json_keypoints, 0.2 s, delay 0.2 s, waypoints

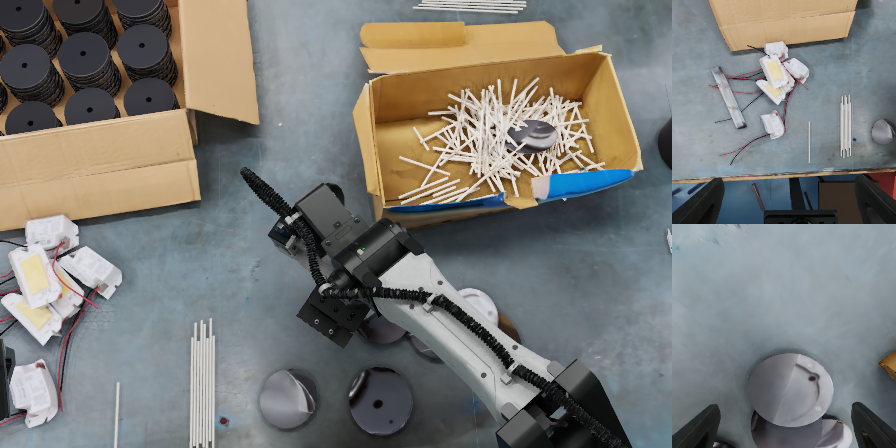R 391 -12 52, 15 9 -98, 80 -59 7, 92. L 268 355 311, 44 -1 -90, 1 -100 2, 94. Camera 119 14 1071, 33 -1 -94, -4 -100 0
{"right": {"points": [373.0, -22.3, 170.1, 346.3, 21.2, 47.9, 436.3, -45.3, 56.1]}, "left": {"points": [215.2, 356.5, 418.8, 268.8, 298.3, 312.2, 268.1, 412.2, 310.5]}}

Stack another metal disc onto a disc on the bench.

{"right": {"points": [375.0, -26.8, 157.0, 345.4, 15.0, 34.8, 436.1, -51.1, 41.9]}, "left": {"points": [215.0, 356.5, 419.0, 268.7, 298.2, 312.3, 268.0, 412.2, 310.6]}}
